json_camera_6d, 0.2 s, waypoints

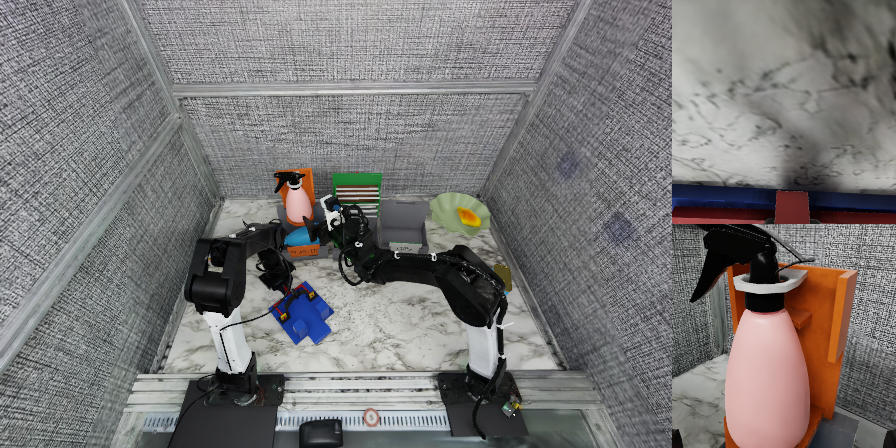R -50 -35 834, -58 -62 53, 81 -46 35, 92. L -165 217 910, 20 79 58, 73 -52 45, 14. Camera 856, -2 -66 -75
{"right": {"position": [-0.050, -0.035, 0.834], "rotation": [-0.026, -0.637, -0.770, 0.814, -0.461, 0.354], "gripper": 0.092}, "left": {"position": [-0.165, 0.217, 0.910], "rotation": [-0.656, -0.333, 0.678, 0.727, -0.521, 0.448], "gripper": 0.014}}

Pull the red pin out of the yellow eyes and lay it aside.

{"right": {"position": [-0.050, -0.035, 0.834], "rotation": [-0.026, -0.636, -0.771, 0.814, -0.461, 0.353], "gripper": 0.093}, "left": {"position": [-0.171, 0.213, 0.917], "rotation": [-0.651, -0.347, 0.675, 0.733, -0.519, 0.440], "gripper": 0.000}}
